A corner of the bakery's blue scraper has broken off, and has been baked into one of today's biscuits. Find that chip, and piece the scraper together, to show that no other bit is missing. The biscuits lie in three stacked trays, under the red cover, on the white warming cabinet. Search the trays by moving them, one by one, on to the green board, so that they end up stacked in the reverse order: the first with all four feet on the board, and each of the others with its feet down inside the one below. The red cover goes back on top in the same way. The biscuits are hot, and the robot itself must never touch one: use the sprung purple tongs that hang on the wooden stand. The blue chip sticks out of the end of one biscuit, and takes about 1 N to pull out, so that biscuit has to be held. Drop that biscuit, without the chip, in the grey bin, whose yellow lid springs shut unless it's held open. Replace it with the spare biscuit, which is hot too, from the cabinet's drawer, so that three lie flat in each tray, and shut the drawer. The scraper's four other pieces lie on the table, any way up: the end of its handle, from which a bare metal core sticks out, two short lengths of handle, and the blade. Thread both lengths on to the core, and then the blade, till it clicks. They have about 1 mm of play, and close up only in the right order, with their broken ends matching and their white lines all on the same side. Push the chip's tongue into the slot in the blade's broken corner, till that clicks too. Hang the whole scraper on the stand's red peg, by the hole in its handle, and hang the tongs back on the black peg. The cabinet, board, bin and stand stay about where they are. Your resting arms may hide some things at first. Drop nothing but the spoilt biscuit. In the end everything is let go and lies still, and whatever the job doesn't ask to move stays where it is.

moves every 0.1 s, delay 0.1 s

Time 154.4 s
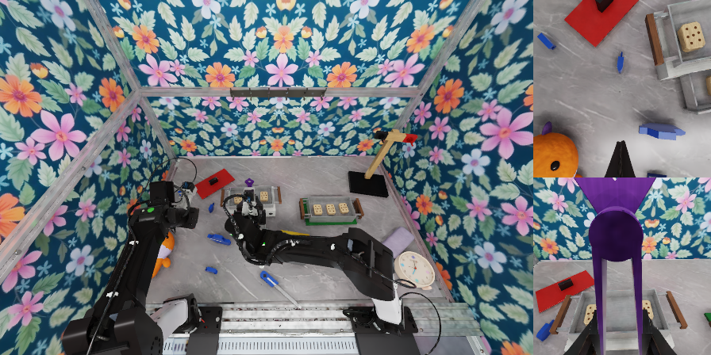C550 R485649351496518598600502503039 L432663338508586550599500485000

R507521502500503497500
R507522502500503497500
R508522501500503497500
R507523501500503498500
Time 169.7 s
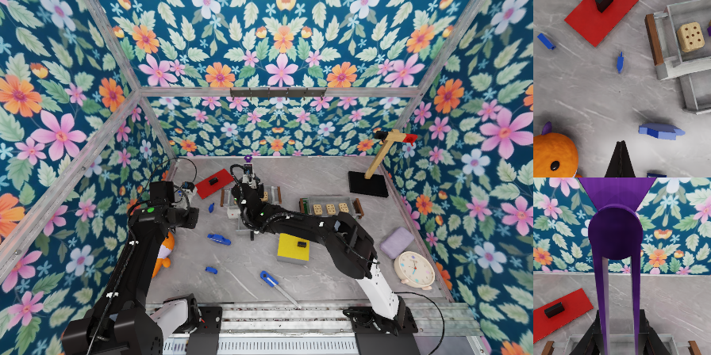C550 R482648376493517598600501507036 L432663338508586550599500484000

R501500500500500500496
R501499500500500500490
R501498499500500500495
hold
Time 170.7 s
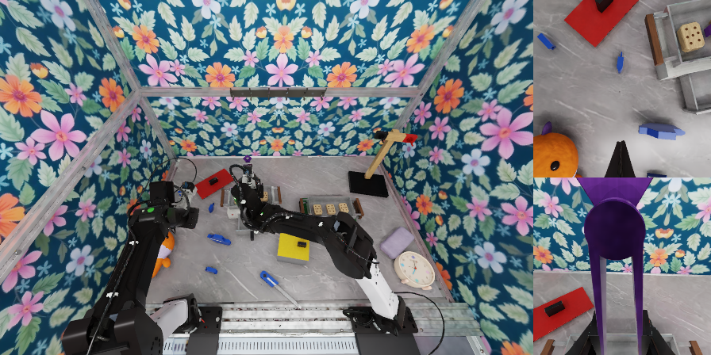C550 R482648376493518598600499507038 L432663338508586550599500484000

R503457498500501500500
R503448498
R509444503503501505500
R516443507504502505500
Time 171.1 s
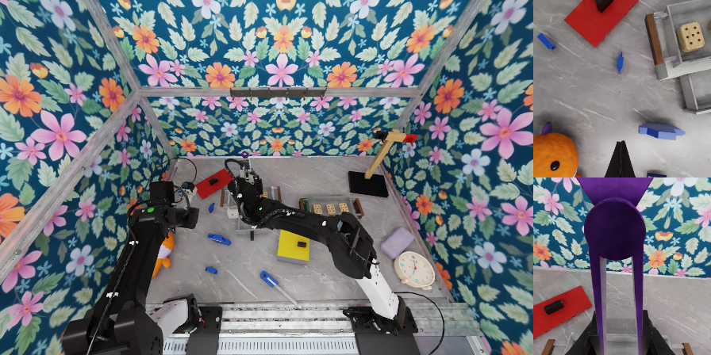C550 R481644377494521598600495507038 L432663338508586550599500484000

R528451514503502505491
R538453522503503506491
R540455522504503506494
R541462520504503505495
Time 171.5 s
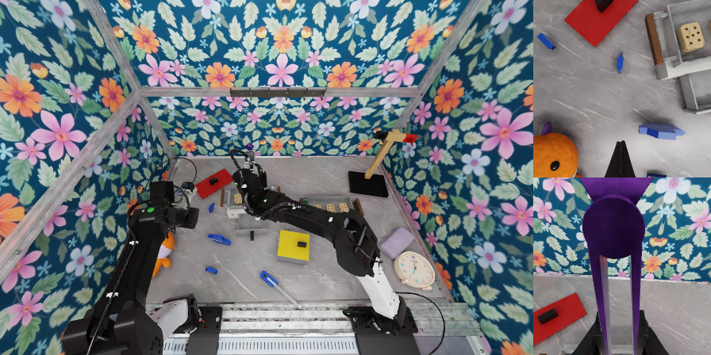C550 R487639383495521598600497505031 L432663338508586550599500484000

R539471516503502504495
R538476516503501504500
R527474510504500505500
R530470510505500506494 L506499498501500500516
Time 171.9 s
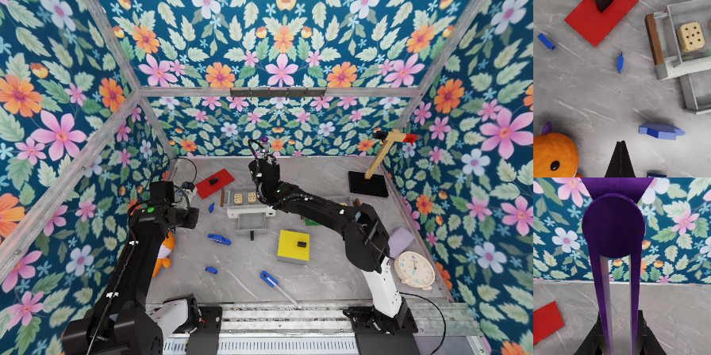C550 R499640390499523597600496502029 L432663338508586550599500484000

R534467511506501506494 L512498497501499499516
R540468513506501506500 L517498495502498500513
R531465509506501506500 L514499496
R533466508506501506495 L512502495501497500508
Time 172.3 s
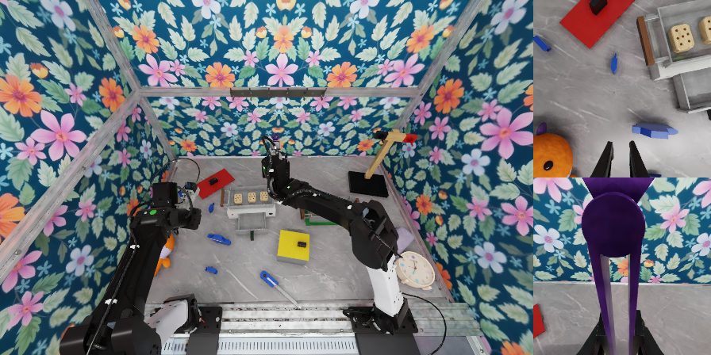C550 R510641395501525597600496500026 L436662337509585552599500483016

R534468507507501505495 L510503496501495500508
R539471507506500505505 L514504496502495500500
R531469506507500505500 L510502499503496501500
R534468506507501505490 L509501500504495501506
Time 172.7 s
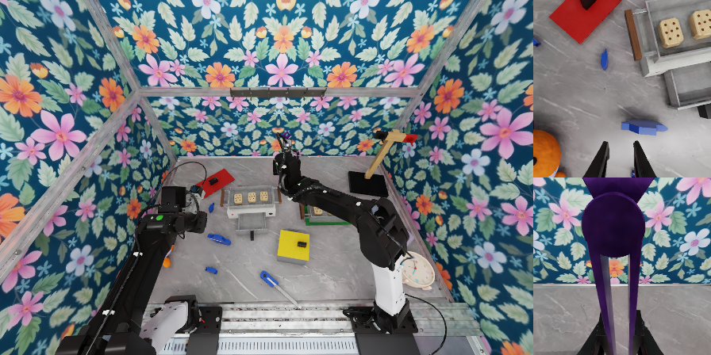C550 R520643399503526597600496498026 L441663334509585551599499484024

R534467504508501505490 L509501501504495501506
R539469504507501505504 L513502500504495501500
R530467502508500505500 L508501502504495501500
R533467503508501505490 L508501502504494500506
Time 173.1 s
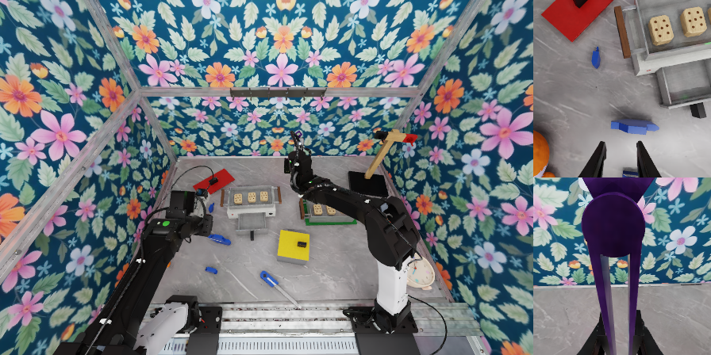C550 R532644402505526596600497496025 L445664333509585552599499485029

R535469501508500504490 L509502502505494500506
R540471501508500504490 L514503500505495500500
R530469500508500504490 L509501501504495501500
R532468500509501504490 L508500503505494501506
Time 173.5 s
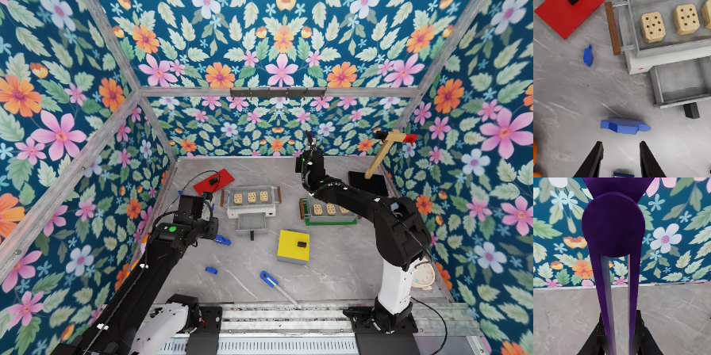C550 R544646404507527596600497494025 L450666331508584553599499486035

R533469498509500504490 L509501503505493501506
R539472496509500503490 L513503501505494500500
R531469497509501503490 L508501502505494500500
R532468497509501503490 L507501503505493500506
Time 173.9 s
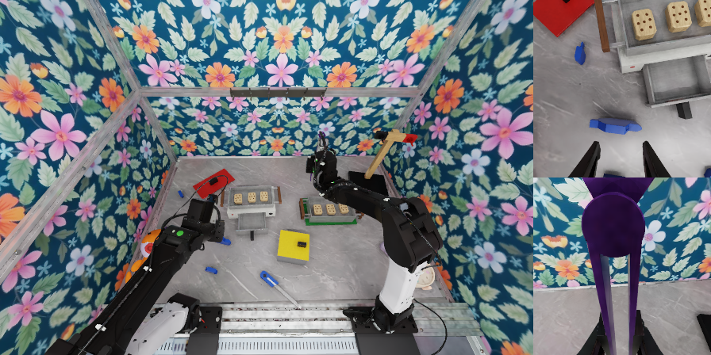C550 R555648405509527596600498491025 L454667330507583555599500488040

R532468495509500503490 L509501502506493500506
R538471493509500503490 L513503501506494500500
R530470494509500502490 L508502502505494500500
R531470494510501502490 L507501503505493500500
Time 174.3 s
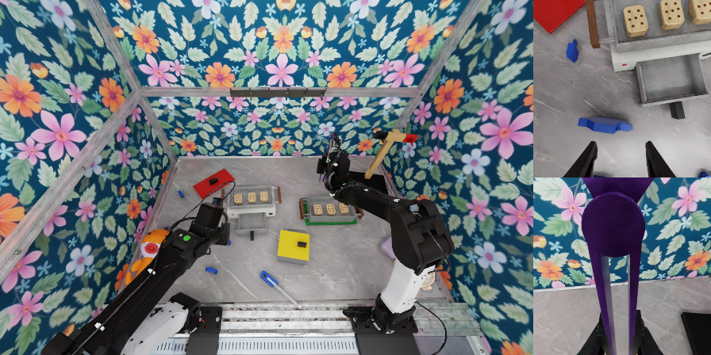C550 R567649404511527596599499489025 L459669328506583556599500490046

R530472492510500502490 L509501503506493500500
R536473490510500501490 L513504501505494501500
R530470492510500501490 L509504502505494501500
R531470492510500501490 L508504503505493501500
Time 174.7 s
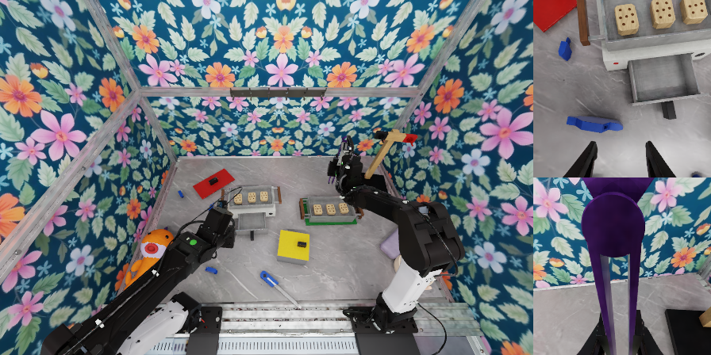C550 R578651403513527595599499487025 L463670327506581558600499491046

R529470490510500501490 L509506503505493501500
R534474488510500500490 L513508501504494501500
R527472491510500500490 L508506503504494501500
R529474491510500500490 L508506503505493500500
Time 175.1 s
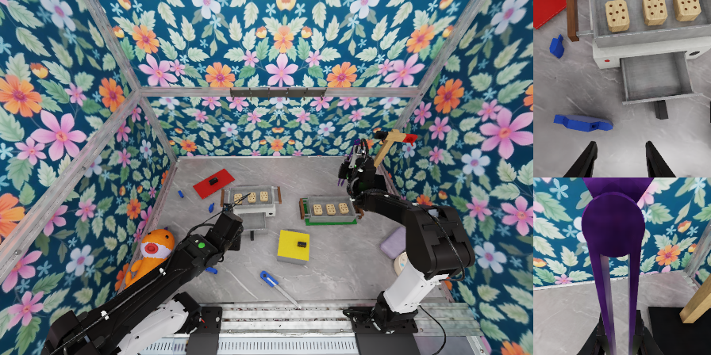C550 R590653400515526595599500484025 L467672326504580559600500493046

R528475490510499500490 L509506502505493500500
R534477487510500499490 L514508501505494501500
R526475490510500499490 L509506502505494501500
R526477495511500499490 L509507503505493501500
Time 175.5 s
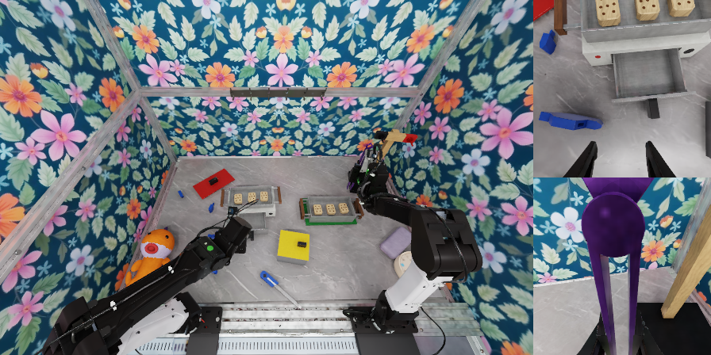C550 R601656397517526595598500482025 L472675324503580560600500494046

R525480499511499498490 L510508502506493500500
R529485501511499498490 L514510501506493501500
R522489501508500498490 L517514501506493500500
R509491501506499498490 L517514502507492500500
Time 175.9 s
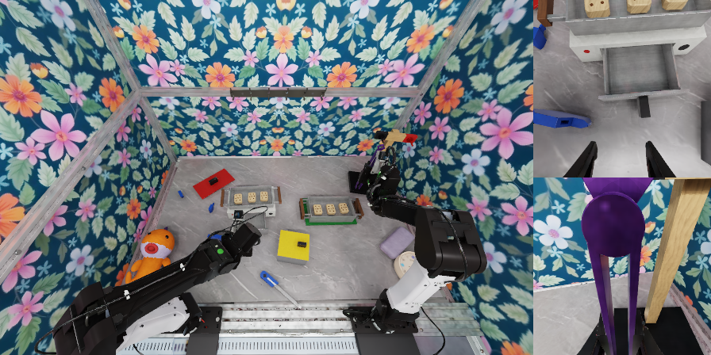C550 R611655396519521596598501480025 L476678323502579562600500497046

R497488500505497498490 L514513503507492500500
R494484501506497499490 L510511505507493500500
R495486500505498499490 L507510507506493500500
R497487500505499499490 L505510507506494500500
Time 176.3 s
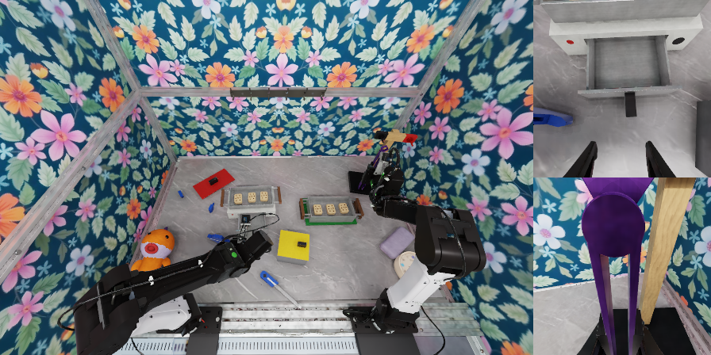C550 R614656397519521596598501480025 L482683322500577563600500500046

R497487500505499499490 L504509506505495500500
R497487500505499499490 L504507505505496500500
R497488500504499499490 L503507504505497501500
R497488499504499499490 L503508504505497501500
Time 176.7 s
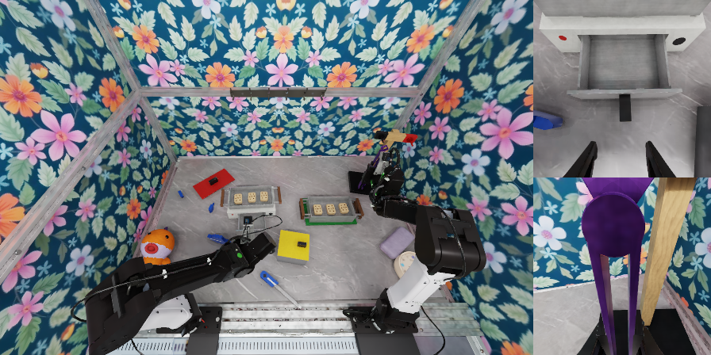C550 R613656397519520596598501480025 L484686323499576565600499502046

R497489499504499499490 L502508503504497502500
R497488499504499499490 L501506503504497502500
R497488500504499499490 L500503503504497502500
R498488500504499499490 L499500503504497502500
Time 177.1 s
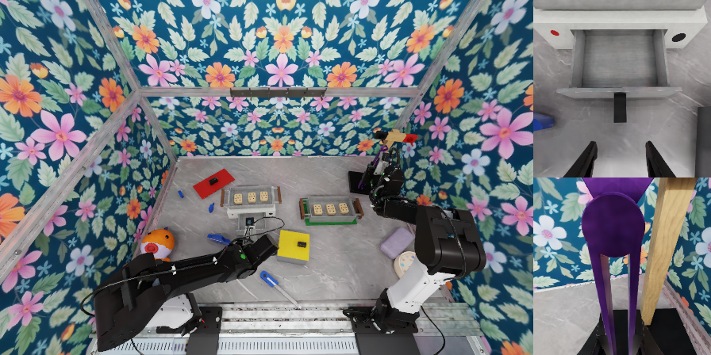C550 R613656397519520596598501481025 L485688323499576565600499503046

R498488500504500499490 L498500503504498502500
R498488500504500499490 L498500503504498502500
R498488500504500499490 L498500503504498502500
R498488500504499499490 L497500502503498502500
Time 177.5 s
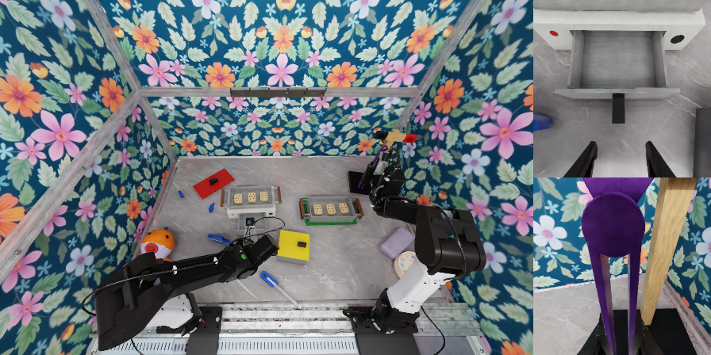C550 R613656397519520596598501481025 L485688324499575566600498504046

R497488500504499499490 L497501502503498503500
R498488500504499499490 L496501502503498503500
R498488500504500499490 L496501502503498503500
R498489499504500499490 L496501502503498503500
R498489499504500499490 L497501502503498503500
R498489499503499499490 L497501502503498503500
R497490500503499499490 L497501501502499502500
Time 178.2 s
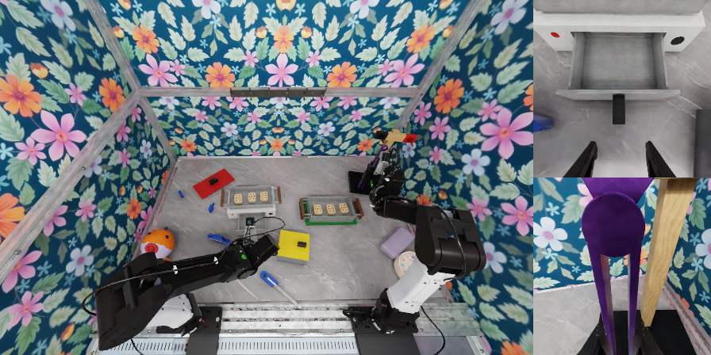C550 R613655397519519596598501481025 L485688324498575566600499504046

R497490500503499499490 L498500501502499502500
R498490500503500499490 L498500501
R498489500503500499490 L498500501
R498489500503500499490 L498500501
R498490500503499499490 L498500501
R497490500503499499490 L498501501
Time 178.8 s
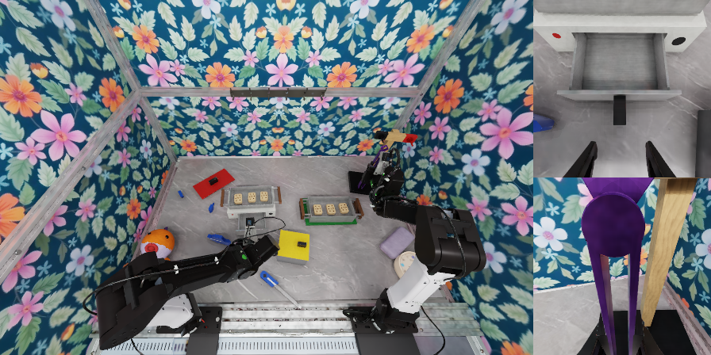C550 R613655397519519596598501481025 L485688324498575567600500504046

R497490500503499499490 L498501501
R498489500503500499490
R498490500503500499490
R498490500503500499490
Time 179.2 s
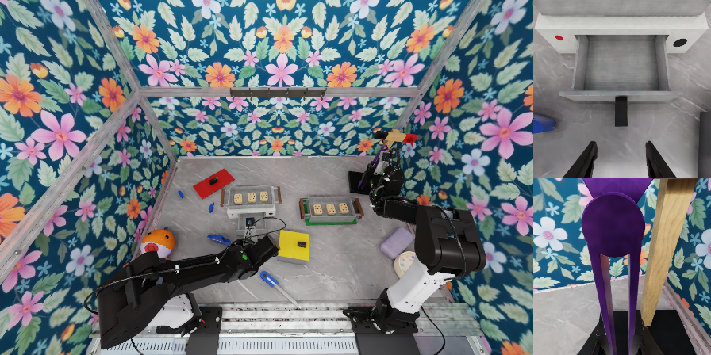C550 R613655397519519596598501481025 L485688324496574567600501505046

R498489500503499499490
R497490500503499499490
R498490503
R499491506502499499490
R499492508
R500491511501499499490
R499489510
R499488510
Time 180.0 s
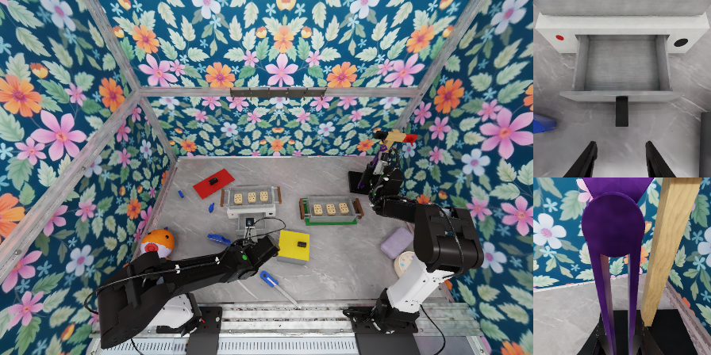C550 R613657398518520596598500481025 L485688324496574567600501505046

R500490510501499500490
R500491509
R499490507
R498490505
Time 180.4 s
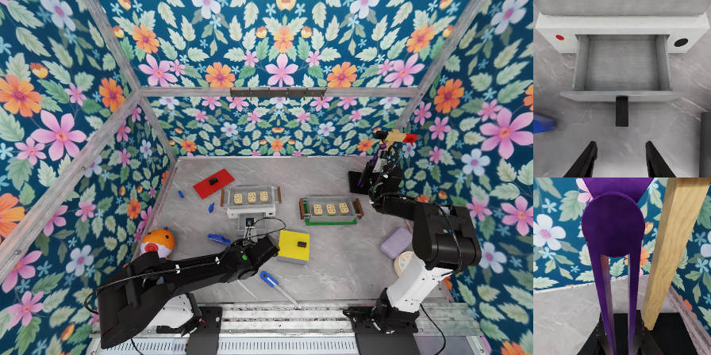C550 R613656400518521596598500481025 L485688324496574567600501505046

R499489504
R499489504
R499488504
R499488504
R499488504
R499488504
R499488504
R499488504
R499488504
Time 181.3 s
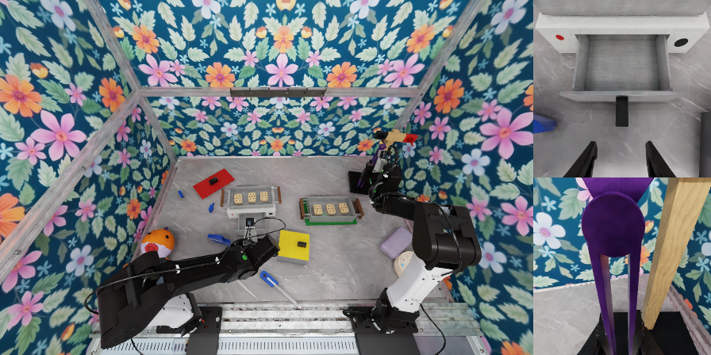C550 R613657400518522596598500482025 L485688324496574567600501505046

R499489504
R500492502
R500496501
R500497500
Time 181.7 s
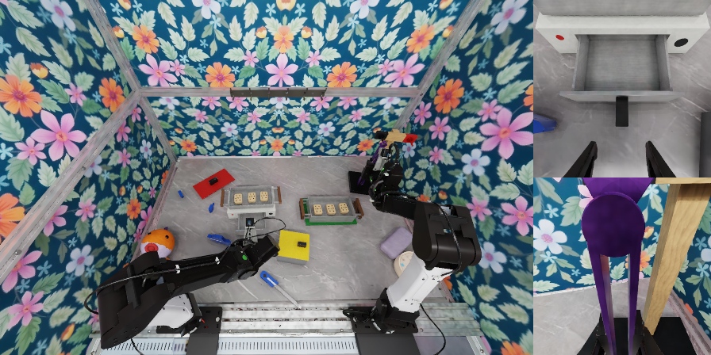C550 R613655401518520596598500482025 L485688324496574567600501505046

R499497500
R499497500
R500497500
R500497500
R500497500
R500497500
R500497500
R500497500
R499497500
R500497500
R500497500
R500498500
R500498500
R500498500
R500497502
R500497503
R501498505
R501500505
R501504505
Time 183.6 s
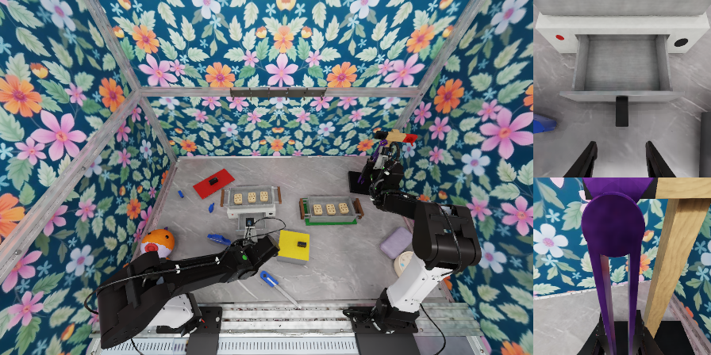C550 R613653402518518597598501482025 L485688324496574567600501505046

R501506505499500500490
R501505507
R501504508
R501504508
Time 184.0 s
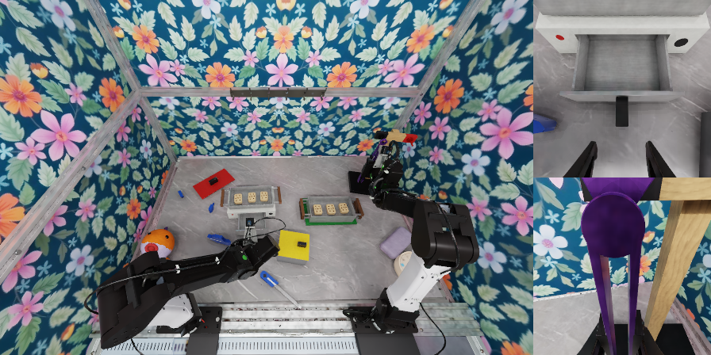C550 R614653404517519597598501482025 L485688324496574567600501505046

R502504509
R501504506
R501505506
R501506506
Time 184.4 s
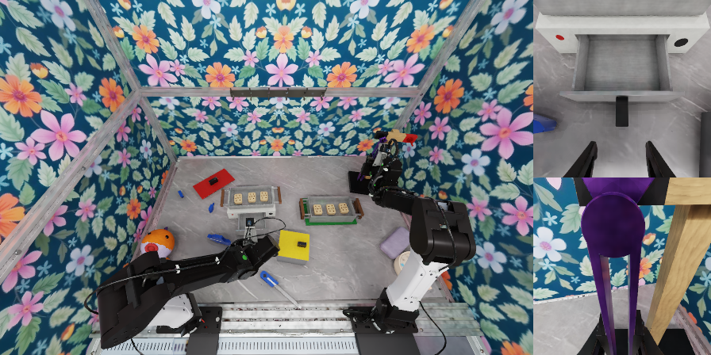C550 R614653406517518597598501482025 L485688324496574567600501505046

R501507506
R501508504
R501508502
R501506501
